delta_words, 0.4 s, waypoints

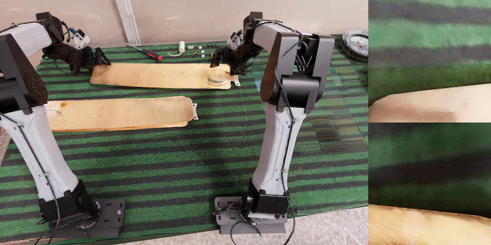R 165 540 534, -38 88 28, 92 40 -3, 95. L -340 530 530, 36 84 39, 91 -40 3, 95. Camera 587, 1 89 46, 100 -1 0

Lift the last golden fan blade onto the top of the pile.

R left 4 up 1 tipaway 0 close 1 L right 4 up 1 near 1 tipaway 0
